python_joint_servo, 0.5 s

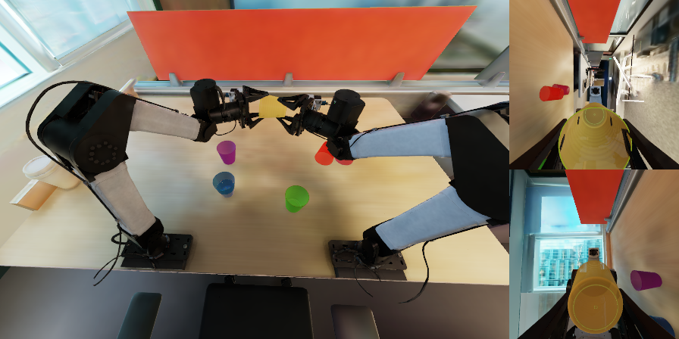R joints 21 91 42 48 -35 90, 379 -58 246, 56 83 -2, -2 -1 -100, 61. L joints -25 105 58 46 45 -90, 399 -5 246, 35 -94 -2, 1 -1 100, 74. Camera -86 -1 567, 58 4 -82, 4 -100 -2
right.servo_j([0.375, 1.594, 0.731, 0.836, -0.605, 1.563])
right.gripper.move(0.061)
left.servo_j([-0.429, 1.833, 1.012, 0.801, 0.779, -1.573])
left.gripper.move(0.074)

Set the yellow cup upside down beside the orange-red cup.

right.servo_j([0.377, 1.597, 0.728, 0.850, -0.595, 1.564])
right.gripper.move(0.055)
left.servo_j([-0.428, 1.830, 1.012, 0.787, 0.785, -1.576])
left.gripper.move(0.086)
